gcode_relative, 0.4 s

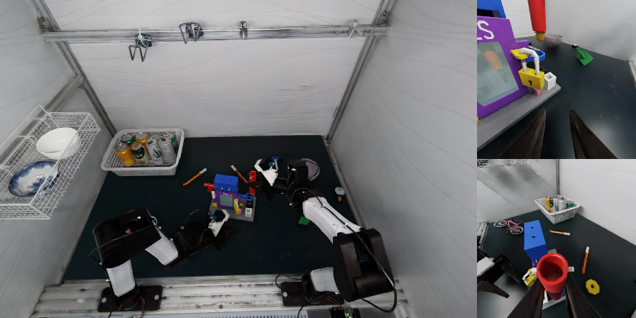R 335 -119 194, 45 83 -33, 87 -49 -5, 26. L 223 -36 58, 51 -81 -30, -83 -56 10, 33. Camera -138 -58 879, 65 -1 -76, -2 -100 -1

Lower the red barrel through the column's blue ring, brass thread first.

T1 G91 G1 X-1.9 Y-0.8 Z-23.7 A-0.2 B1.2 C-0.1 S0.0
T2 G91 G1 X0.0 Y0.0 Z0.0 A0.0 B0.0 C0.0 S32.8
